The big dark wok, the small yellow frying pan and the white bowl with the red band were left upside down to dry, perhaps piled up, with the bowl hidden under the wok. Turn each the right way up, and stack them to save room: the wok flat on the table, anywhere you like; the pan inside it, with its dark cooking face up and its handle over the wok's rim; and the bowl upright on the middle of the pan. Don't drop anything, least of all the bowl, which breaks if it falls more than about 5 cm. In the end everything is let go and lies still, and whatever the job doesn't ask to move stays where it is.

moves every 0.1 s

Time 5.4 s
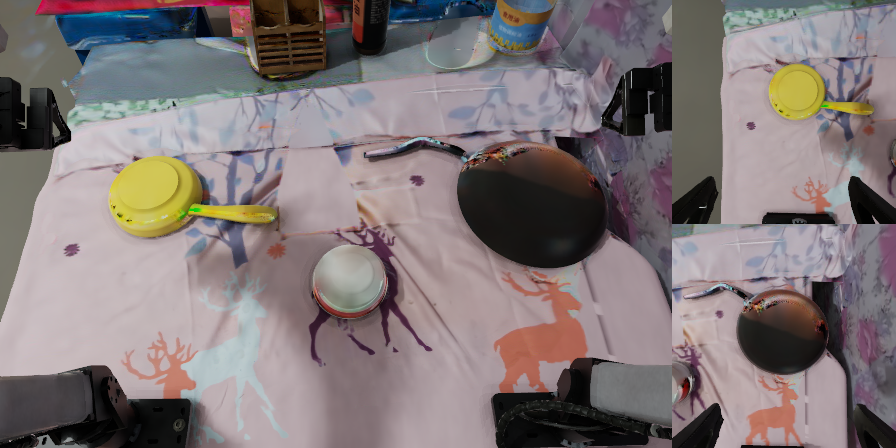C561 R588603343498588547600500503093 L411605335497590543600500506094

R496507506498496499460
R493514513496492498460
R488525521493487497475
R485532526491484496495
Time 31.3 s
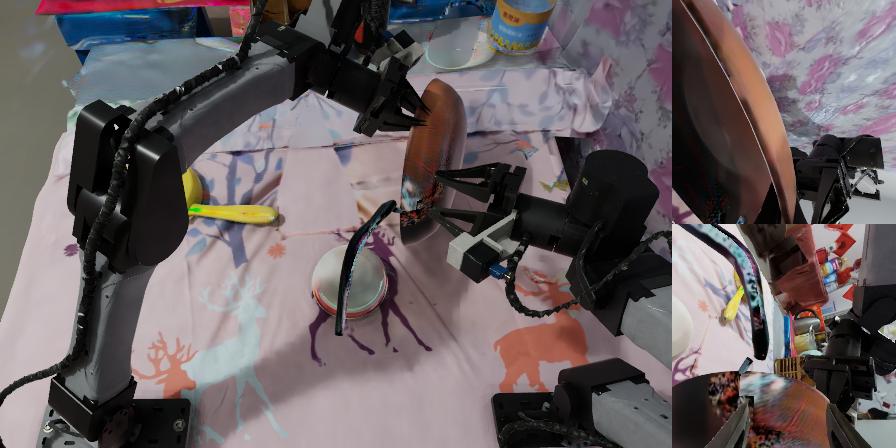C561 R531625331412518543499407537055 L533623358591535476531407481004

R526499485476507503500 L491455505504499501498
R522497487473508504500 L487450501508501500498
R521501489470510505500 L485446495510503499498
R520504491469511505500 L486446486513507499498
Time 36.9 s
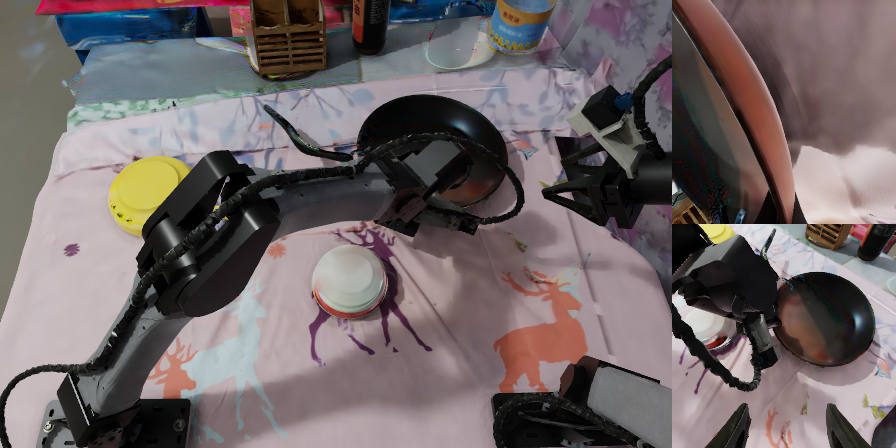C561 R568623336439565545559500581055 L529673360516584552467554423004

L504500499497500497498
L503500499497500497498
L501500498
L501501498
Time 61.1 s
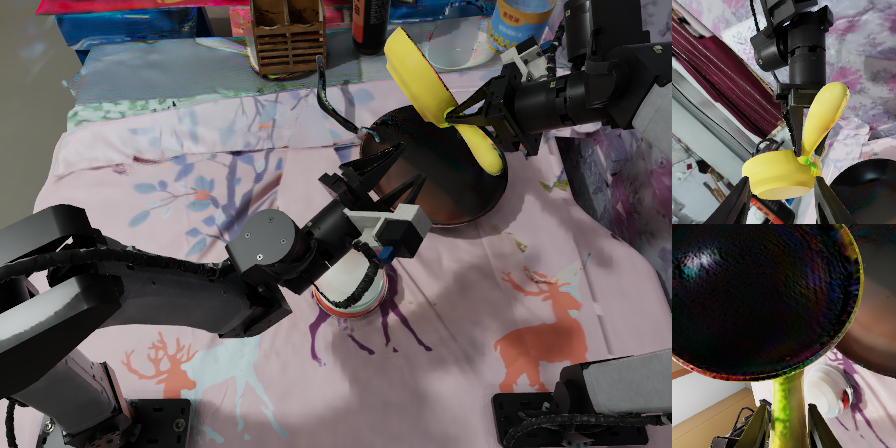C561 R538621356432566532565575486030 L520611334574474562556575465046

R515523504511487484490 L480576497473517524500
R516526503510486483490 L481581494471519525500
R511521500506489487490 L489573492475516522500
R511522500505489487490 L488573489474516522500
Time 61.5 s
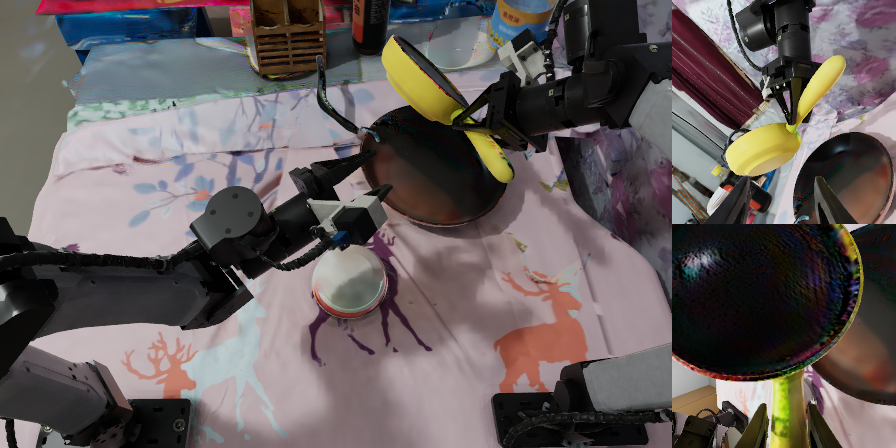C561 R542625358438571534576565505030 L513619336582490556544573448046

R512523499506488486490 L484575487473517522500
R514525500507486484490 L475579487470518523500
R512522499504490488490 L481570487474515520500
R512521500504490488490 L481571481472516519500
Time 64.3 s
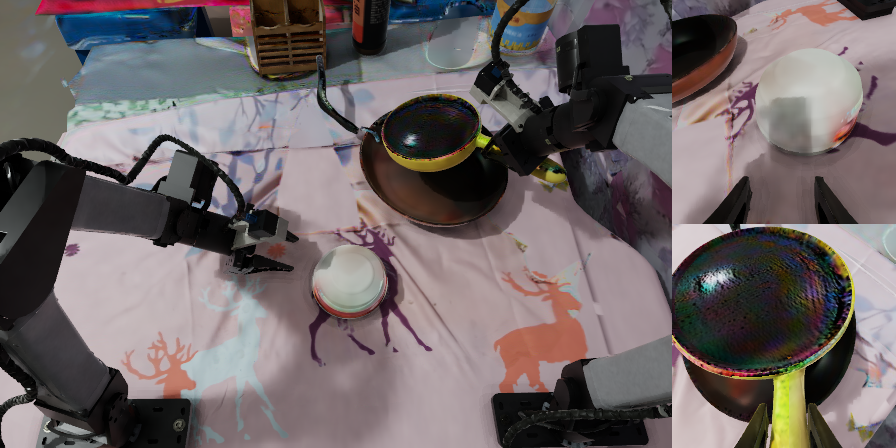C561 R558643364467584543571492570030 L482669331588547496488514402046

R502510496494504502490 L494512472482503500500
R501509496494504502490 L494511473482503500500
R501508496494504502490 L494511473482503500500
R500506496495503502490 L495509475484502500500
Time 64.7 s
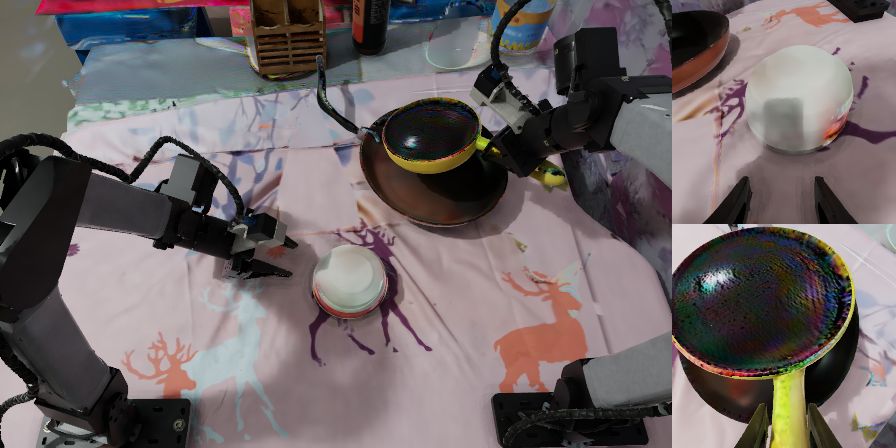C561 R558645364467585542572494569030 L482671328589546492487509401046

R500503496497502502490 L496506480487501500500
R500501496 L497503484490501501500
R499501497 L496504486491500502500
R499501497 L496505489493500502500
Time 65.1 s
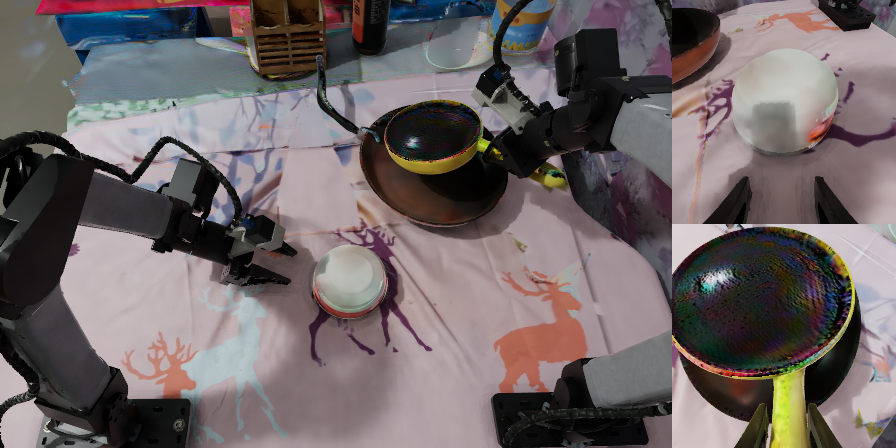C561 R559646364468585541574496567030 L482671325589544488486502401046

R498500497 L497504492495500502500
R498500498 L498503496
R498499499 L499501498
R498498500
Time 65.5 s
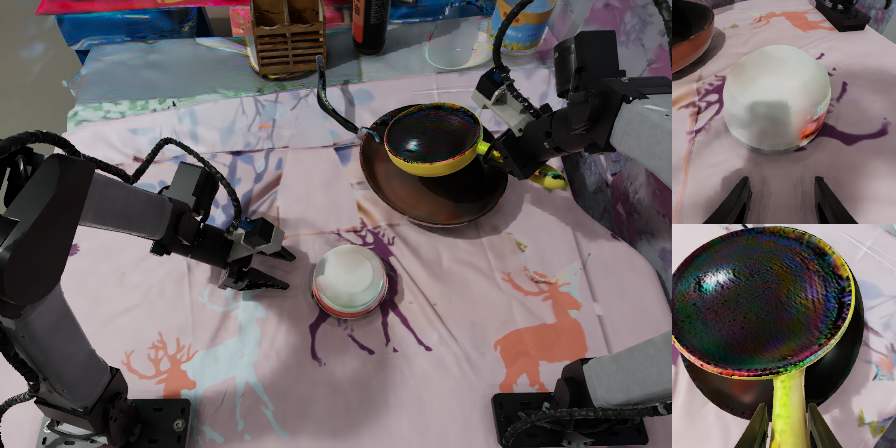C561 R559646363468586540574496567030 L481672324589544487486499401046

R498498500
R498498500
R498498500
R499498500
R499498500
R499498500
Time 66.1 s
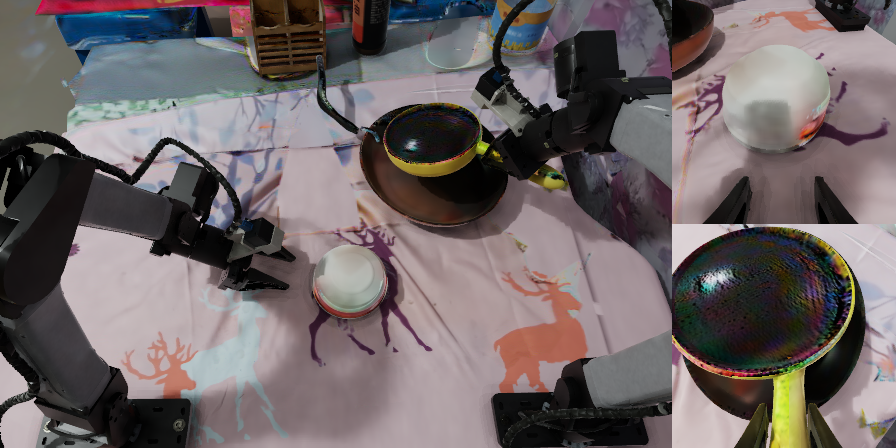C561 R558646363467585540574497567030 L481672324589544486486499401046

hold
hold
R500507501502501501490
R500516502504502503490
R500525503505503505490
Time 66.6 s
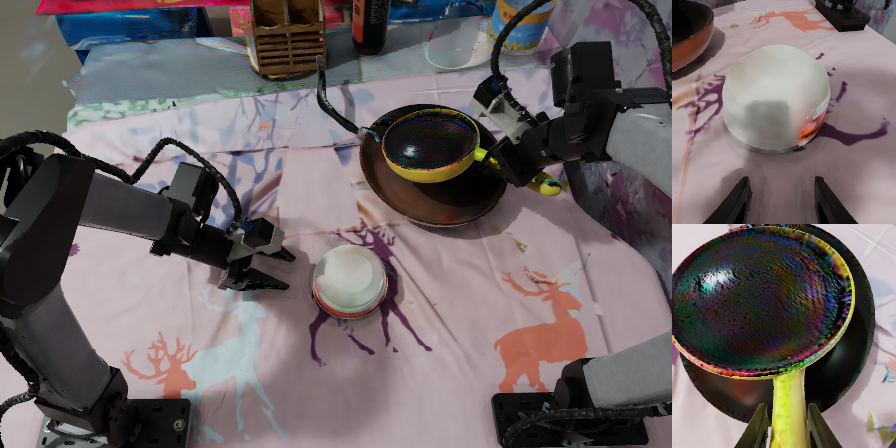C561 R558651361466585539574498568030 L481672324589544486486499401046

R501525506507504506490
R501515512509505506490
R500508516510504505490
R499504518510503504490
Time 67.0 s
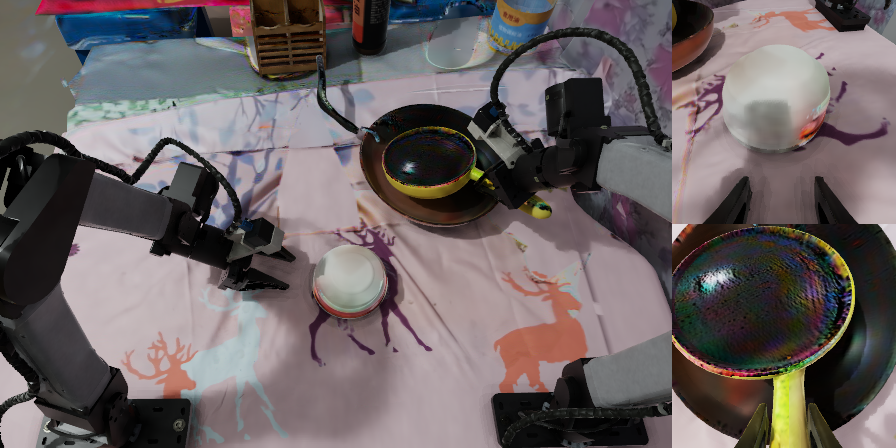C561 R558659360464583542576500565030 L481672324589544487486499401046

R499503517509502503490
R500506513506502502490
R501508510504502502490
R501510509503502502490
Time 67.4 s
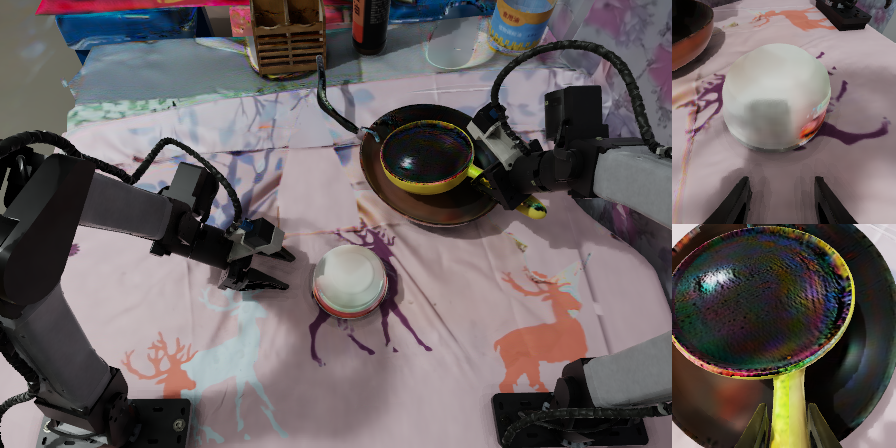C561 R558660362462580547576498565030 L481672324588545487486499401046

R501509508
R502510508
R502510508
R502508508
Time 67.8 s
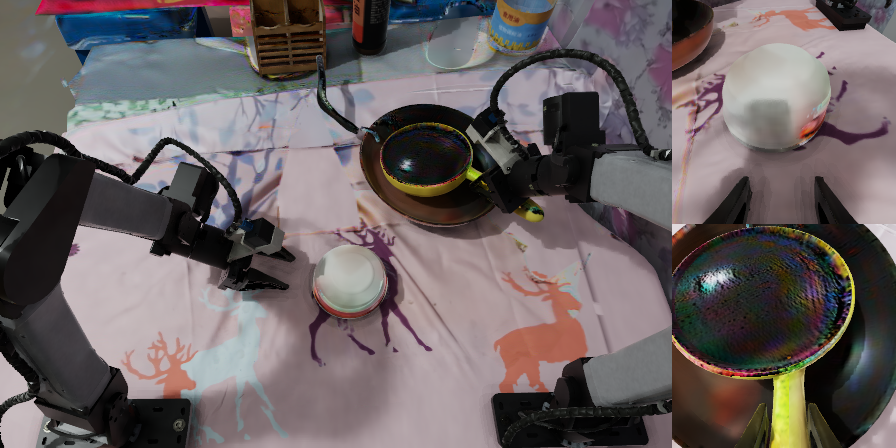C561 R558663362462580547576498565030 L481672324588545487486499401046

R501507507
R501504507
R501503507
R501504506
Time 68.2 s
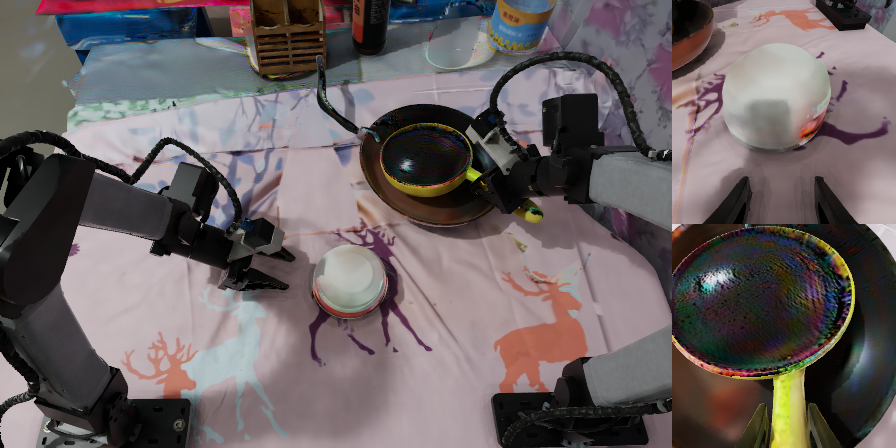C561 R558663362462579547576498565030 L481672324588545487486499401046

R501504506
R501503505
R501501503
R501499502
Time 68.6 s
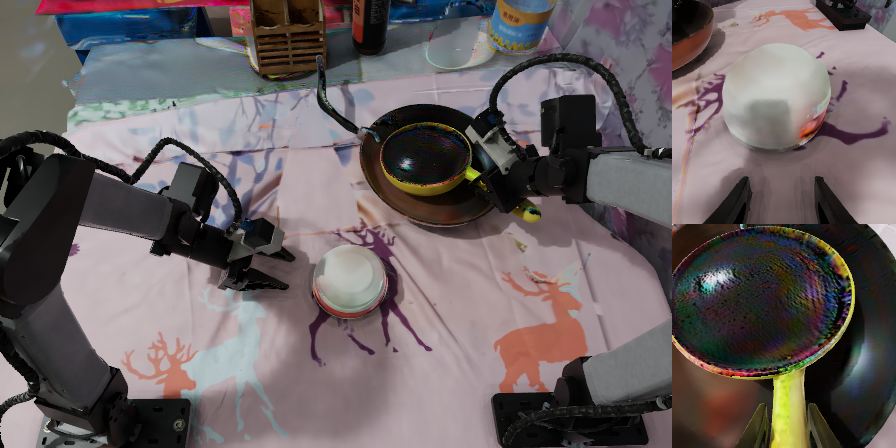C561 R558664363462579548577498564030 L481672324588545487486499401046

R501499502
hold
hold
hold
hold
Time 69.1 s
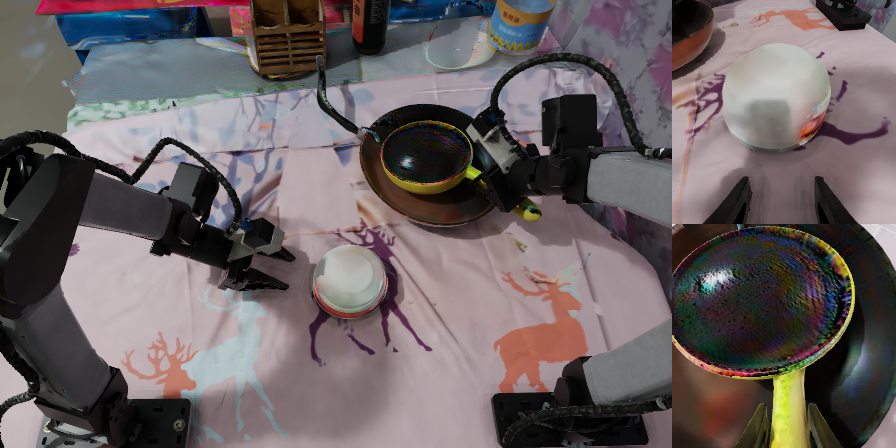C561 R558664364462579548577498564030 L481672324588545487486499401046

R500500500499500500540
R500500500499500499540
R501501499499500499540
R504509492495501497528
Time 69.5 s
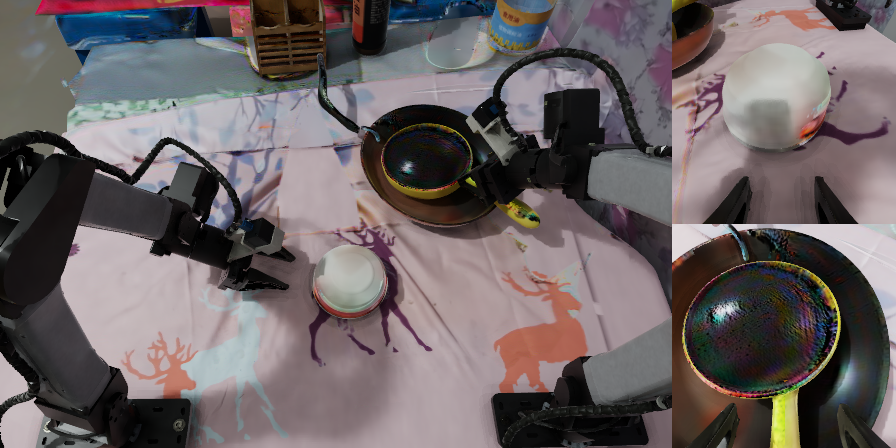C561 R557661367459575552576497565077 L481672324588545487486499401046

R505513488493502496522
R505513488493502496510
R505512489493502496500
R504510490495501497500
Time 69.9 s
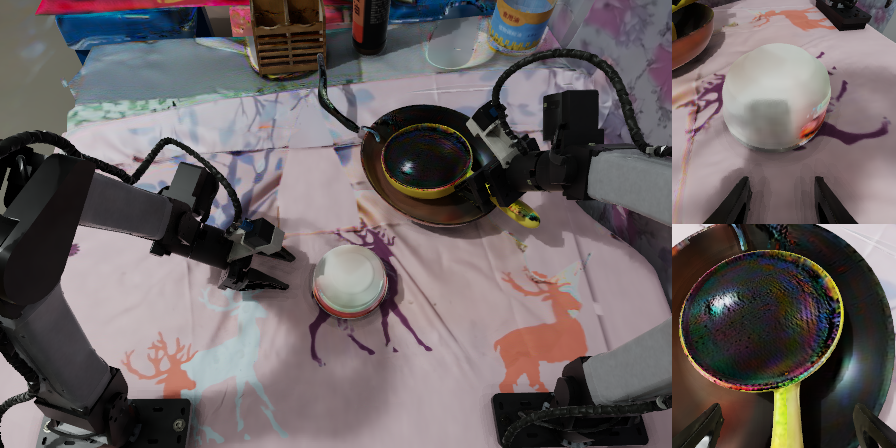C561 R558662365461577550577498564093 L481672324588545487486499401046

R503507493496501498500
R502505496
R501504497
R504494493
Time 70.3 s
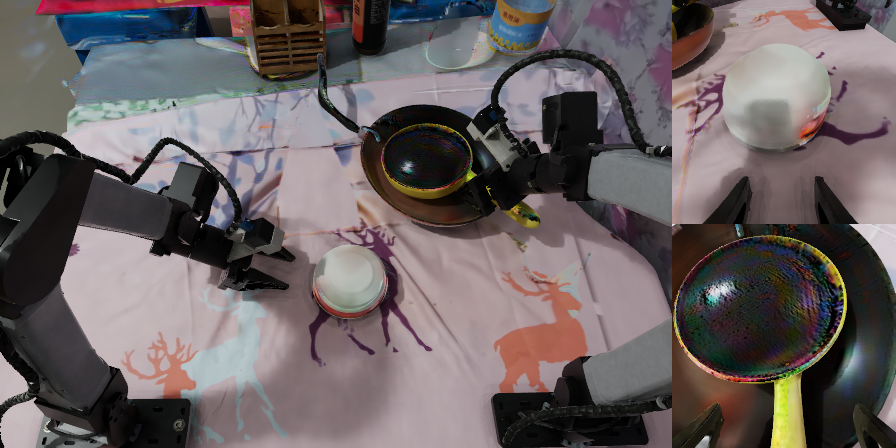C561 R558663364462579548577498563093 L481672324588545487486499401046

R507484488
R507472481502498501500
R506462478505496502500
R492464474508491505500
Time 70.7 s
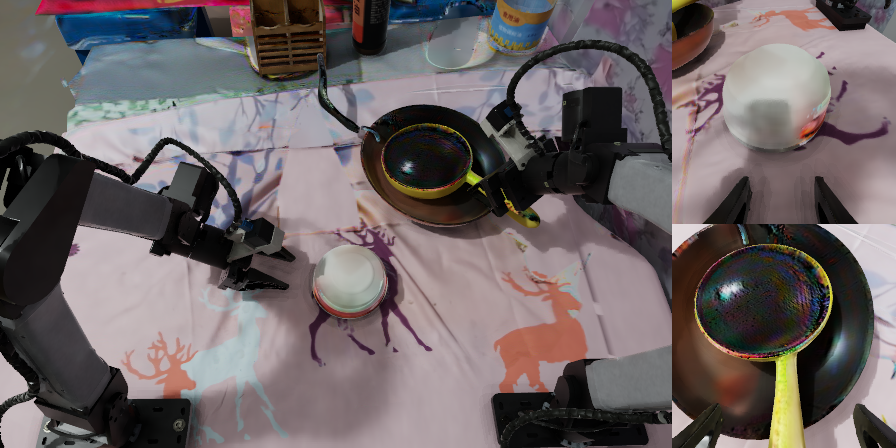C561 R561655360463577551577495563093 L481672324588545487486499401046

R480471471508486508500
R468486468508483511500
R461493468508481513500
R465496475508483512500
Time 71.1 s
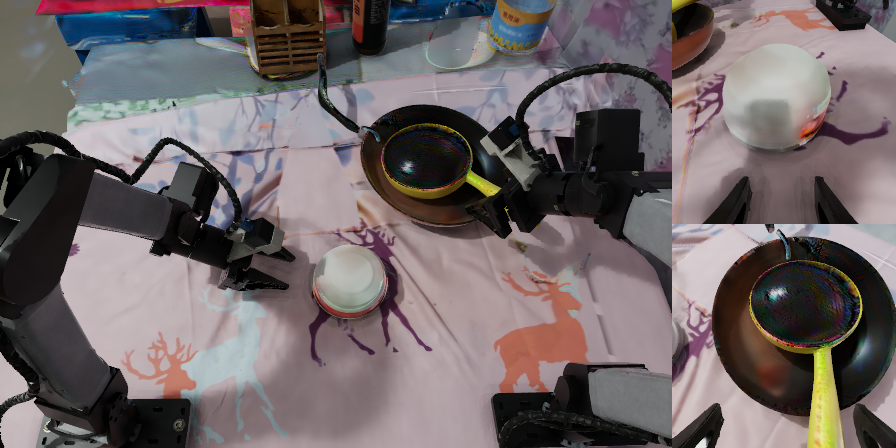C561 R556652349451572550570498572093 L481672324588545487486499401046

R463496479509483512500
R463496480511483513500
R463497478511483513500
R463499476511482514500
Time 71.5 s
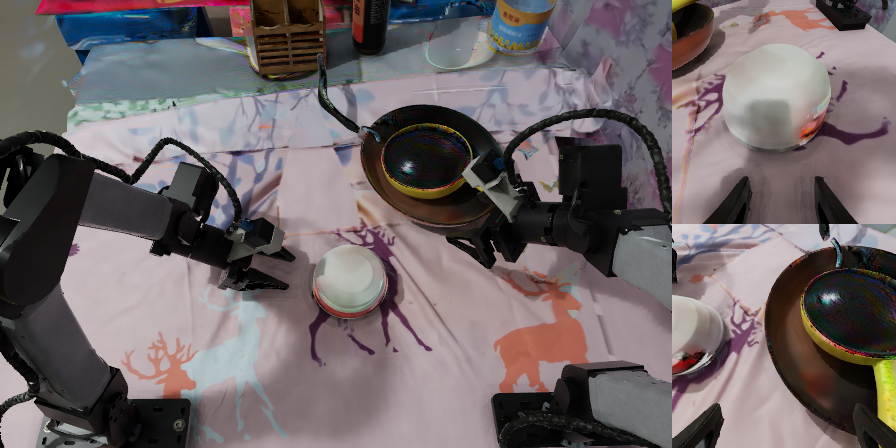C561 R547656340438565544559502581093 L481672324588545487486499401046

R463498477512482514500
R465498479512483514500
R466501478512482514500
R466502480512482514500
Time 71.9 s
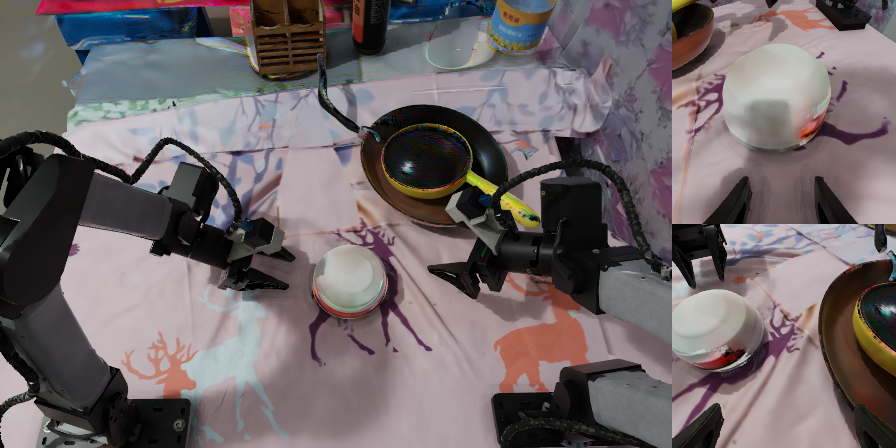C561 R538661330425555537546502589093 L481672324588545487486499401046

R468503481510483513500
R469506483509483513500
R473505487509484512500
R475505489509485511500
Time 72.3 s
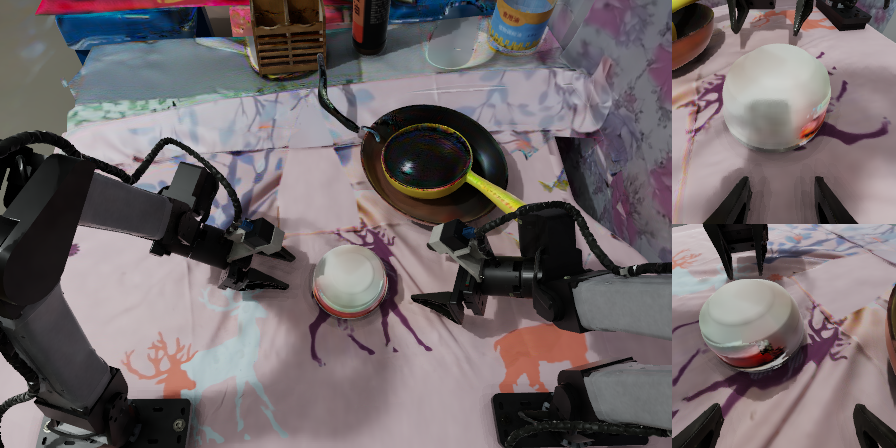C561 R531669323417549526532505595093 L481672324588545487486499401046

R478500492509487511500
R483492497510490509500
R486491498509492509500
R487493498508492508500
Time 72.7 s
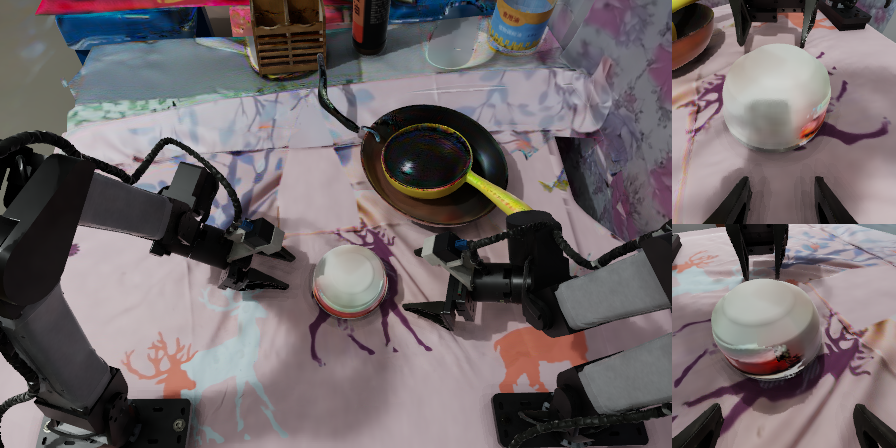C561 R528671321413544522525502597093 L481672324588545487486499401046

R488499494504492507500
R489499494504493506500
R489497495504493506500
R490497495504493505500
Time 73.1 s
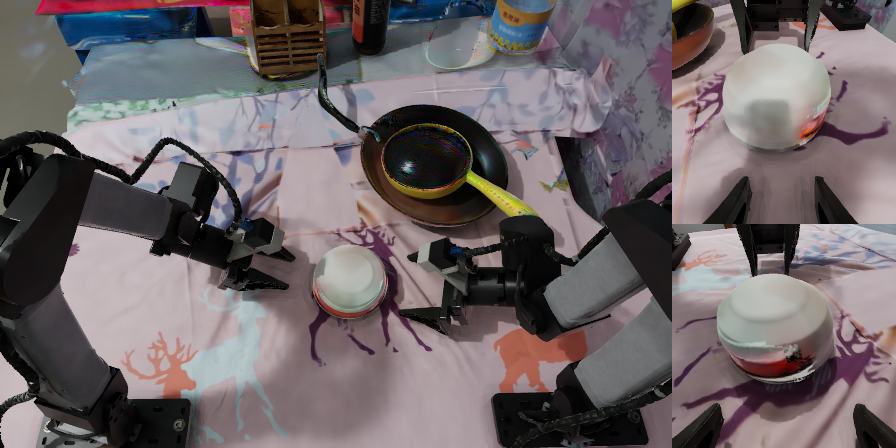C561 R526673320411541518521502598093 L481672324588545487486499401046

R490498494503493505500
R491497495503494505500
R492496496503495505500
R494494497503496504500
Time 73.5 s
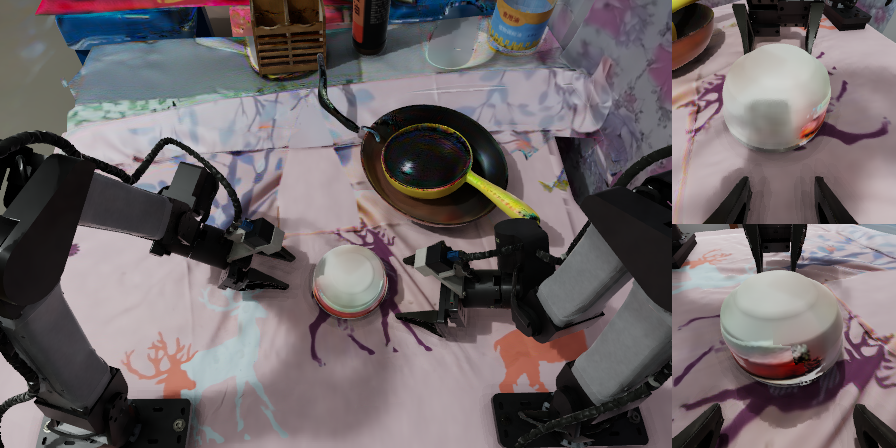C561 R525674319410540517518501598093 L481672324588545487486499401046

R495493497502496504500
R495494496501496504500
R495495495501496503500
R496496496501497503500
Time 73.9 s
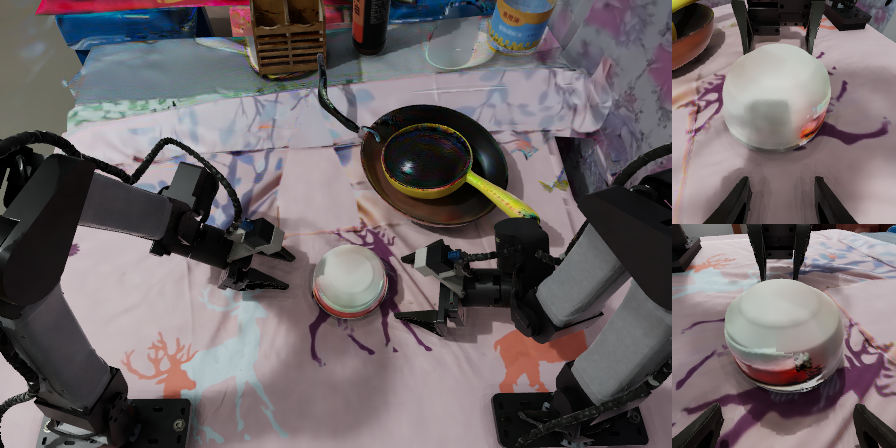C561 R524673319409538515516500599093 L481672324588545487486499401046

R498498497
hold
hold
hold
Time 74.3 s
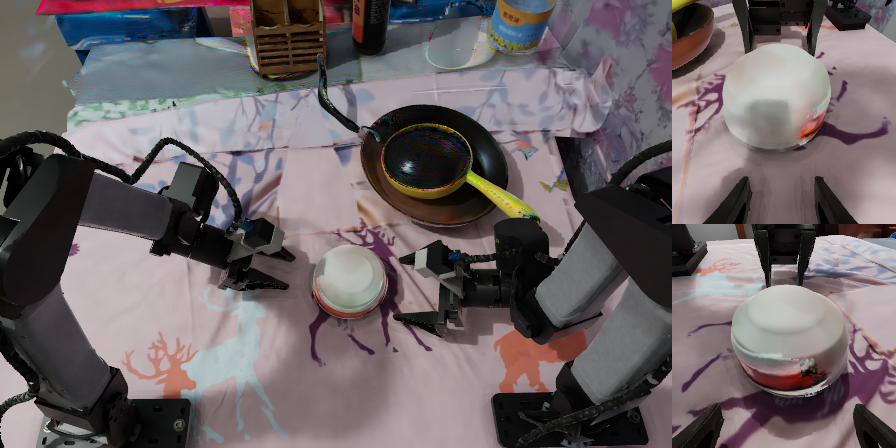C561 R523673318408536514515500599093 L481672324588545487486499401046

hold
hold
R495502503499500501500 L507502500500500497500
R488502505500500503500 L513503501499500494500
R482502508501500504500 L518503500498500492500
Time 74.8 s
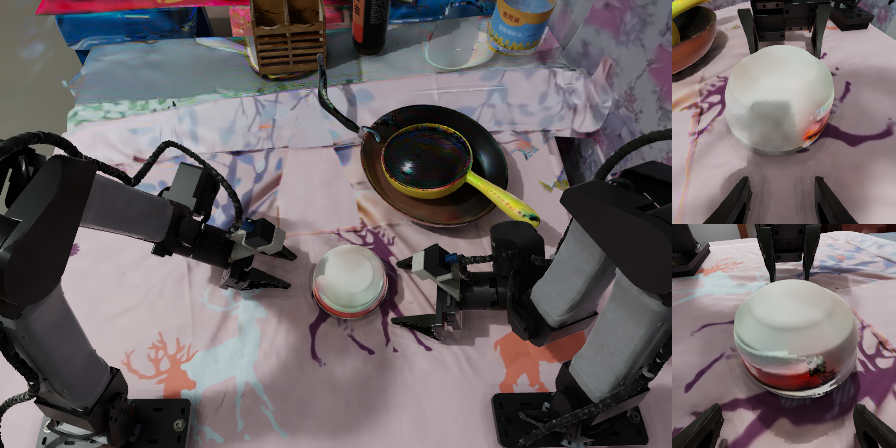C561 R522675317407536511513504599093 L482672324589543488486501401046

R481497513504501505500 L521504499496500490500
R483492518506503505500 L519503499496500491500
R488491518507504504500 L514501501497500492500
R490493515505504503500 L512499502498500494500
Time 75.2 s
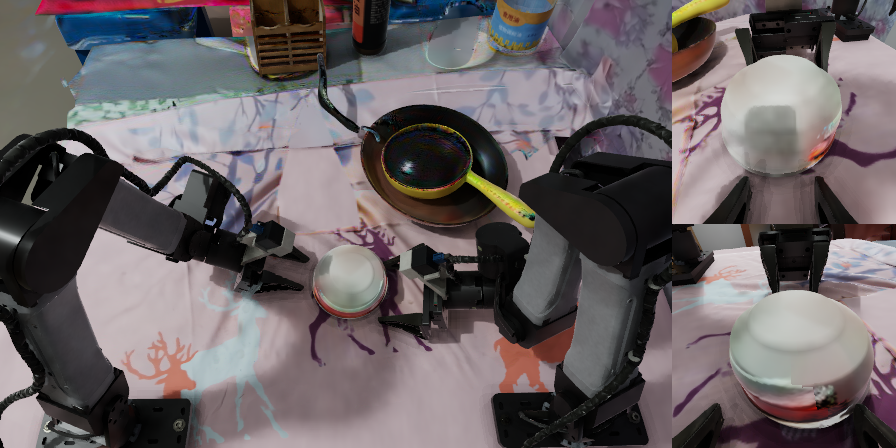C561 R517675318406532510512504599093 L487673324592538487486501401046

R491495513504504501500 L512499500498500495500
R490496512504503501500 L512501497497500496500
R491497511504503501500 L510502496496500497500
R491498510503503500500 L509503497497500497500
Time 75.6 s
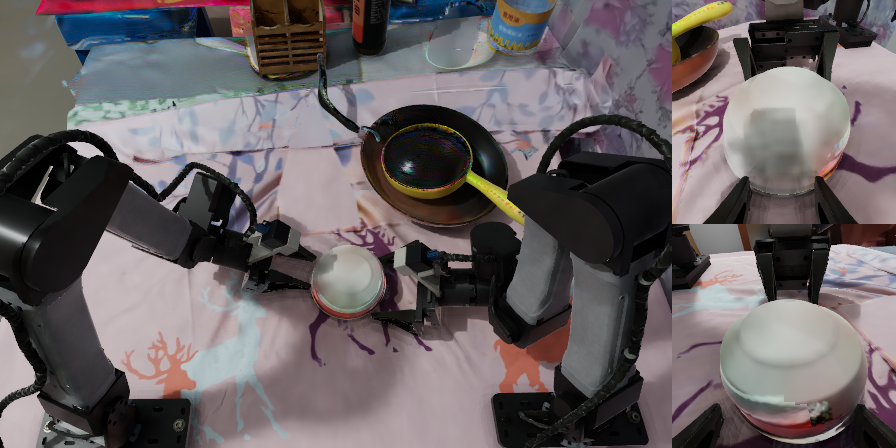C561 R514674319405530512513502599093 L490673325593535488487501401046

R491498510503503500500 L509503498497500498500
R493498508502502500500 L507503497497501498500
R494498507 L506503498
R496498505 L505503499
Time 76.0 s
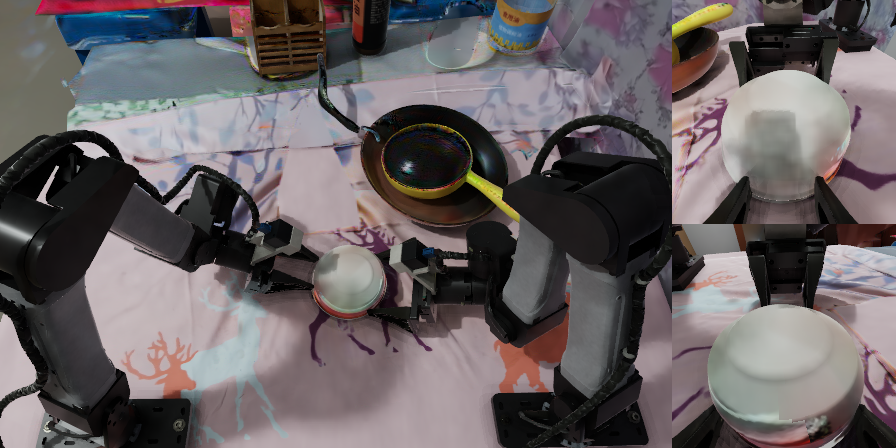C561 R513674320406531513515502599093 L491673324593534488487499401046

R496499504 L504503499
R496499504 L504503499
R496499504 L504503499
R496498504 L504503499
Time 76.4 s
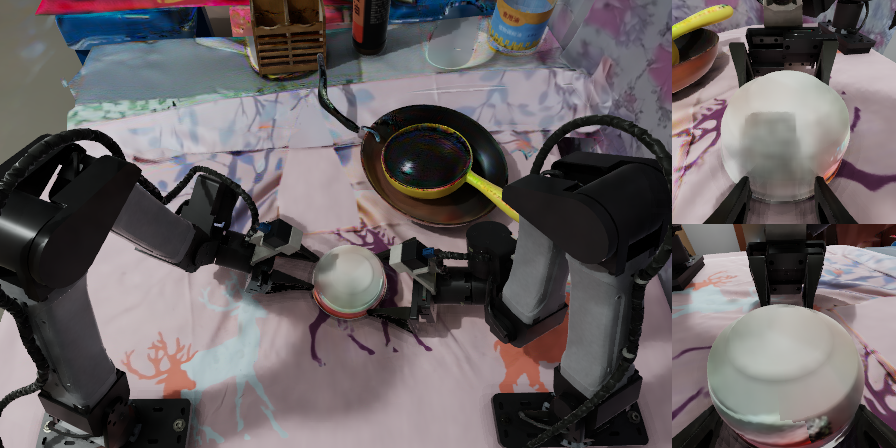C561 R513674320406531514515502599093 L491673324594533487487498401046

R496498504 L504502500
R496498504 L504502500
R496498504 L504503500
R496498504 L504502500
R496498504 L504502500
R496498504 L504502500
R495499504502501500495 L505502499
R494499504502500500495 L506502499
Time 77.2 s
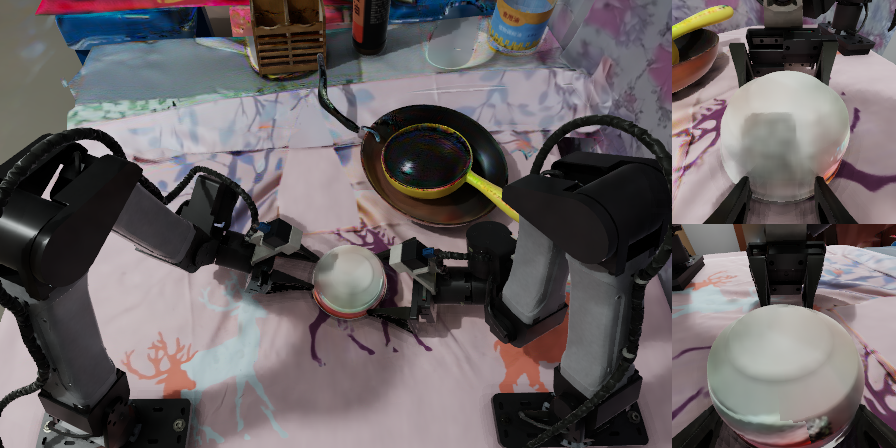C561 R513674320406531514515502599093 L491673324594532487487498401046

R494499504502501500495 L506502499
R494499504502501500507 L506502499
R494496504 L506502499
R494494504 L506502499
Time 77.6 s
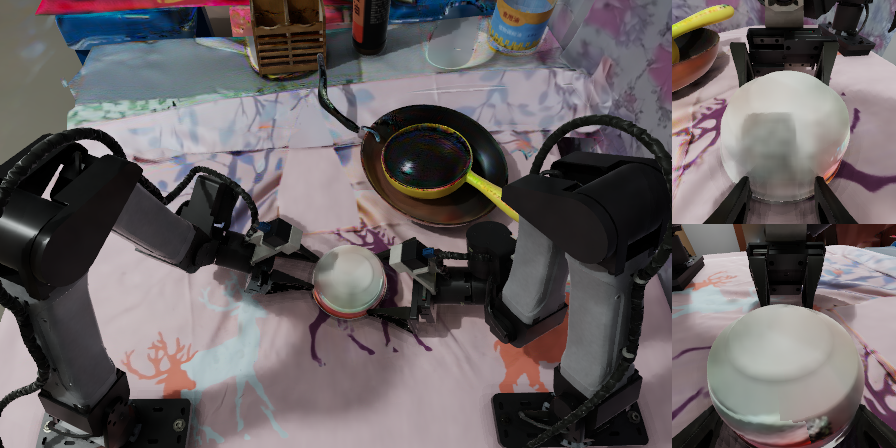C561 R513674320406531514515502599093 L491673324594532487487497401046

R494492504502500499500 L506502499
R494489504501500498500 L506502499
R493487504501500496500 L506502499
R493485504501500495500 L506502499
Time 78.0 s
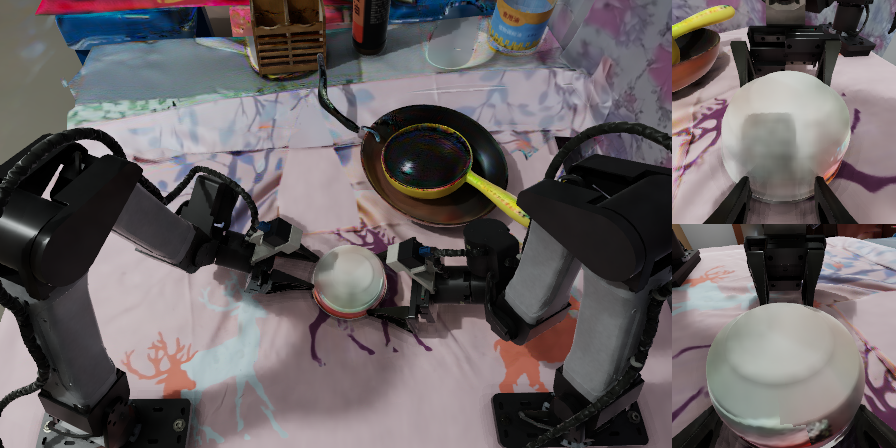C561 R513674320408536514516503599093 L491673324594532487487497401046

R492484505501499495500 L506502499
R491482505502499495500 L506503499
R490481506502498494500 L505503499
R489479506502498494500 L504503499
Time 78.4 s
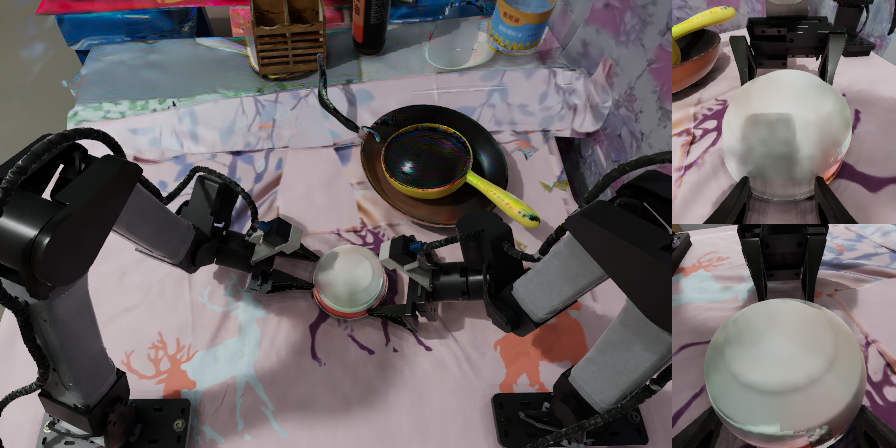C561 R514673320412546514518504598093 L491673324594532487487497401046

R487477506502497494500 L503503499
R486475506503497494500 L502503499
R484472507503497493500 L502503499
R483470507503496492500 L501503499
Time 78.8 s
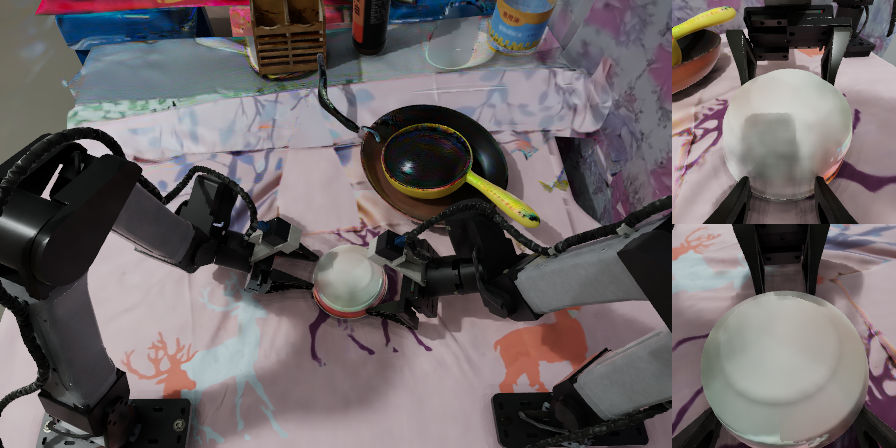C561 R513673320421559512519505598093 L491673324594532487487497401046

R481467508503496491500 L500503499
R479464508504495491500 L499503500
R476463509504495490500 L499504500
R474462509503495490500 L499504500502501500500
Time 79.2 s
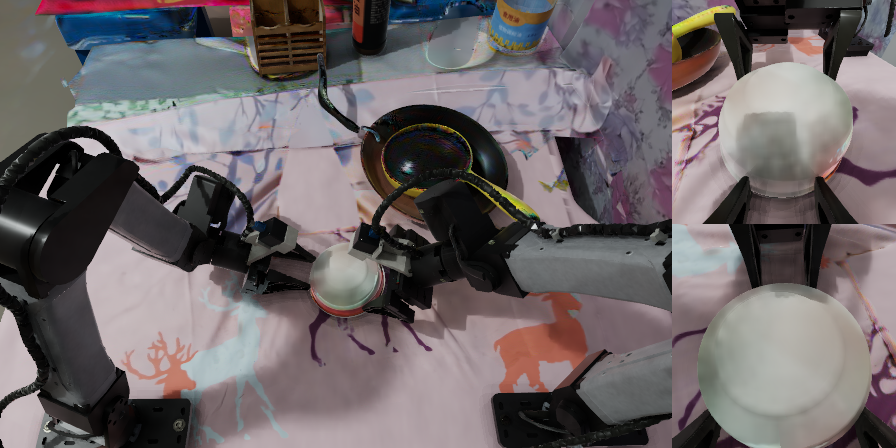C561 R512670320435576509519504598093 L489673324594532487488496401046

R471461509503496489500 L499504501502501498500
R469462509502496488500 L498504501502501497500
R466465509501496489500 L498502501502502495500
R465468509501496490500 L499501501503502495500
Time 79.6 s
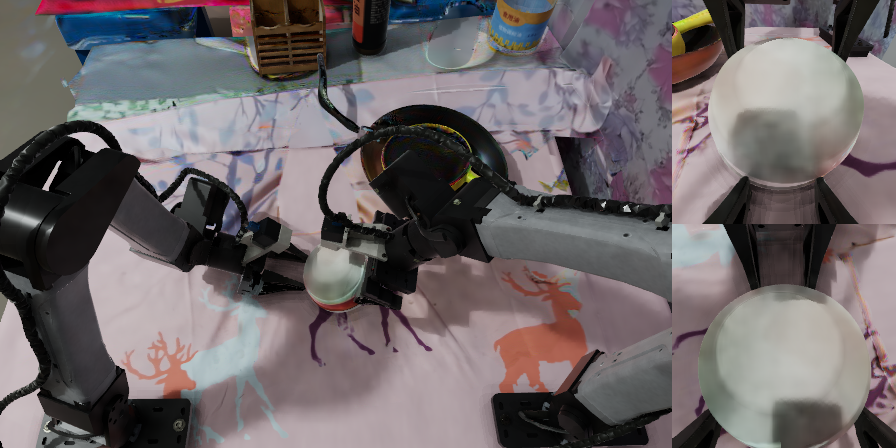C561 R509664322455589506518502598093 L488675325595530488489495401046

R465472508501496492500 L500498500503502494500
R466476507501497494500 L500495500503503493500
R467481506500497495500 L501492500503503492500
R469485505500498494500 L501489499503504491500
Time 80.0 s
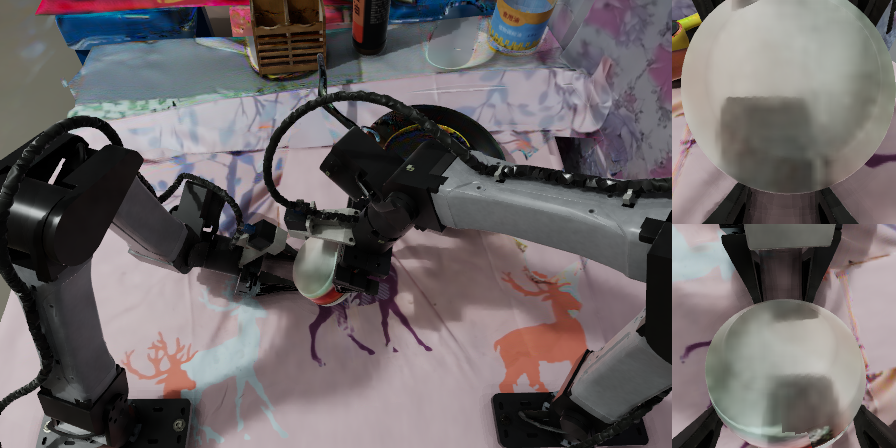C561 R502658323468595506516499599092 L486676325595529489490496401047

R471489505499498493500 L501487499502504490500
R474493503498499492500 L500486498500504489500
R483499501497499493500 L500486497500504489500
R488503499497500496500 L500486497498504490500
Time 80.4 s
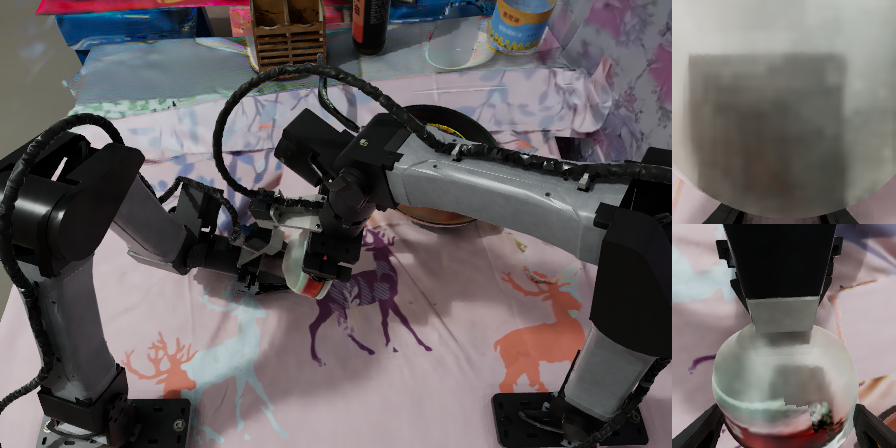C561 R494653325476597506514497599092 L486676326596526490489499401047

R490505498497500498500 L500486496498504491500
R490505498 L500486496498503492500
R488504499498499501500 L500486496498503492500
R487504499498499503500 L500486496498504491500
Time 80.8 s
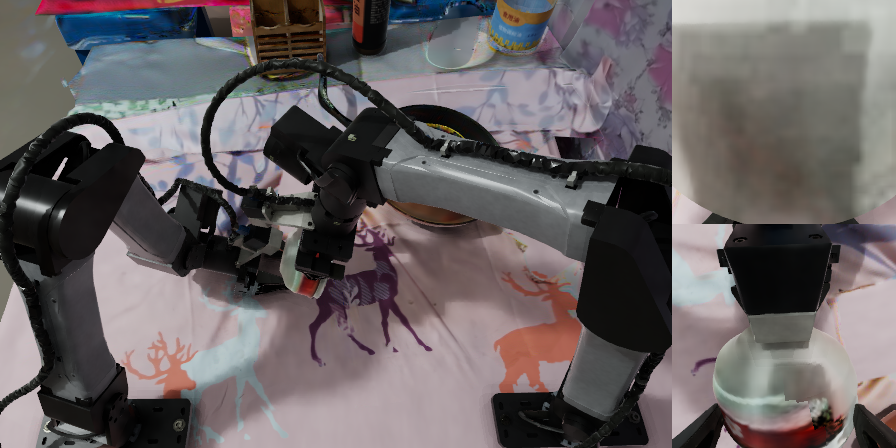C561 R493652325477597506515497599092 L486676326596525490490499401047

R489504499498499503500 L500486496498504491500
R488504499498499503500 L500486496498504491500
R487504499498499503500 L501486496498504492500
R488505499498499503500 L501487496498504492500
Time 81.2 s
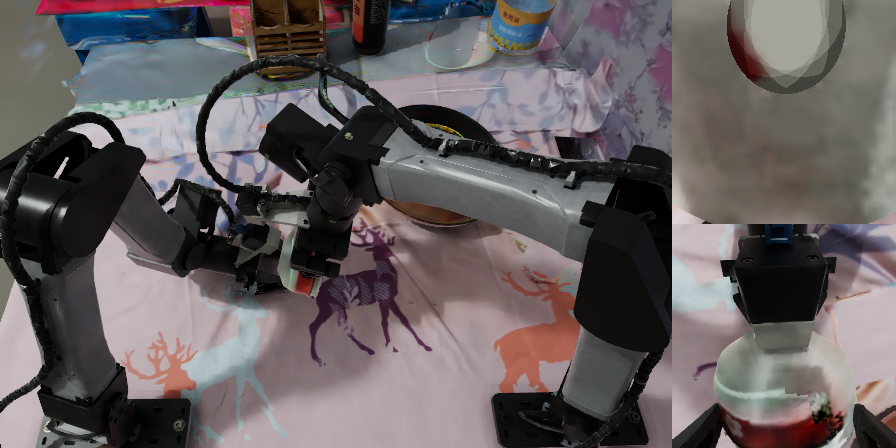C561 R491651325475597507515497599092 L486675326597523489489498401047

R491507498497499502500 L501488496499504493500
R493508498497499502500 L501488496499503494500
R494509497497499501500 L501489497500503494500
R495510498497499501500 L501490497500503495500
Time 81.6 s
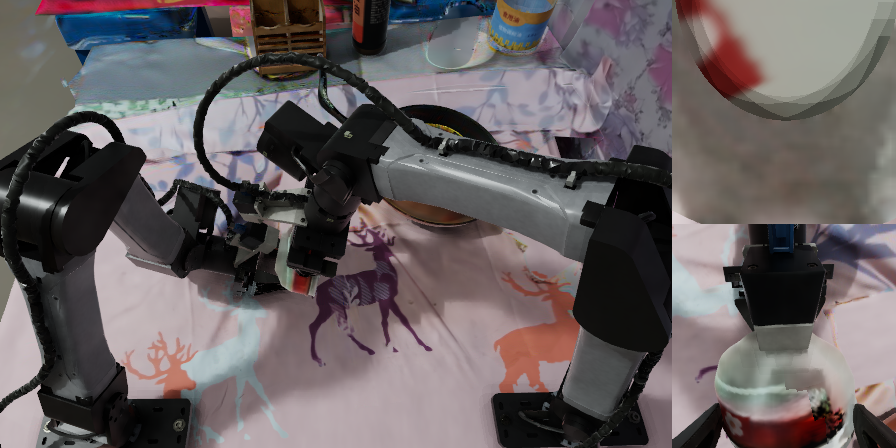C561 R490650325474596507515497599092 L485675325597521489489497401047

R495510498 L501490498501503495500
R496511498 L501491499501503496500
R497512498 L502492499501502496500
R497512498 L502492499502502497500
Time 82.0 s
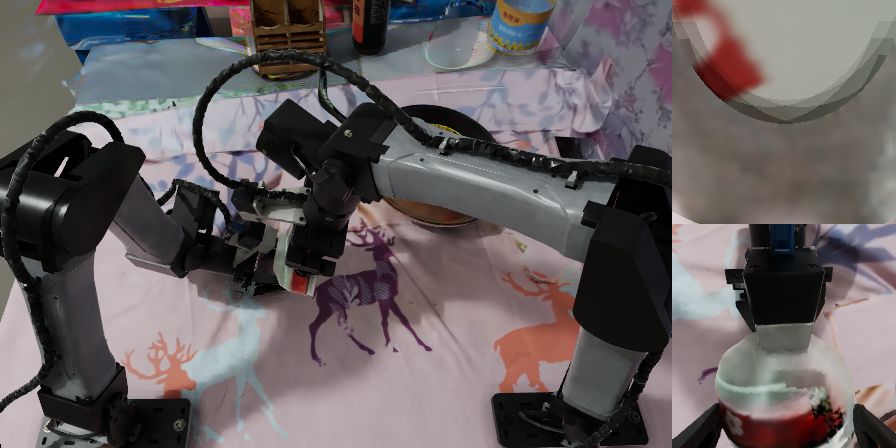C561 R489650325473596506515498599092 L485674325597520488489496401047

R498513498 L502493500502502497500
R498513498 L502493499502502497500
R498513498 L502493500502502497500
R498513498 L502493500502502497500
R498513498 L502493500502502497500
R498513498 L502494499502502497500
R498513498 L502494500502502497500
R499514498498499499500 L502494499502502497500
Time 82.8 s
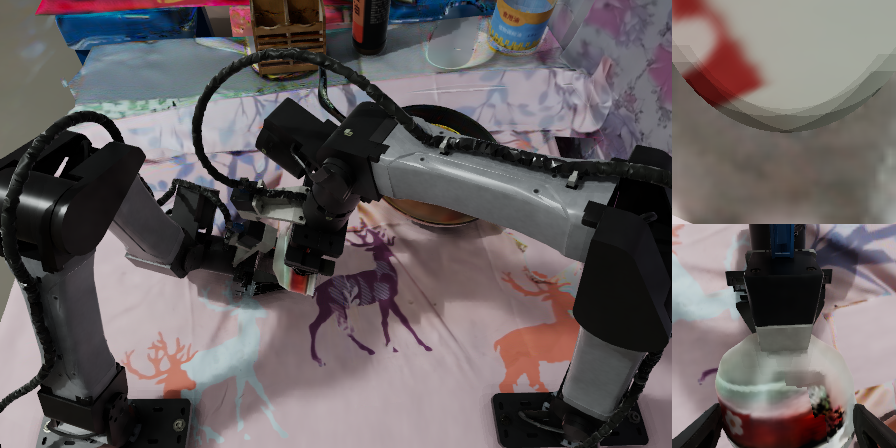C561 R489649326473596507515497599092 L485674325597520488489496401047

R499514498497499498500 L501494499502502497500
R499514497497499498500 L501494499502502497500
R499514497497499498500 L501494499501502498500
R499515497497499498500 L501495499501502498500
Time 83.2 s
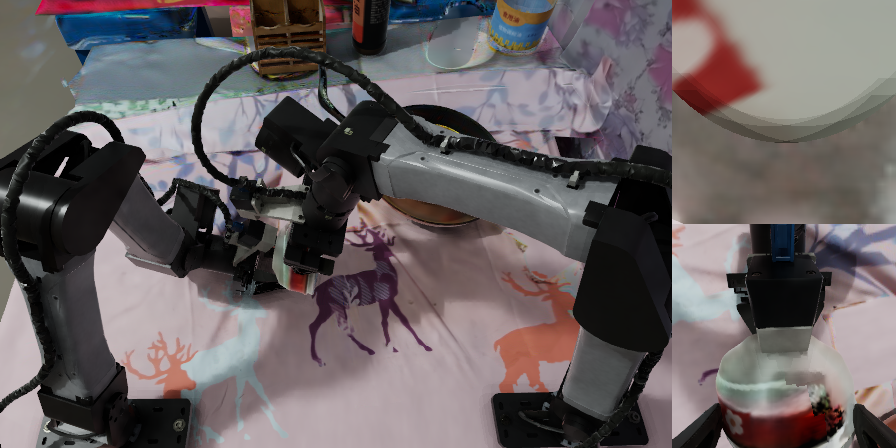C561 R489649326472596507515497599092 L486674325597519488488497401047

R500516497497499498500 L501496499
R500517497497499498500 L500496498
R500517496497499498500 L500496498
R501517496497499498500 L500496498
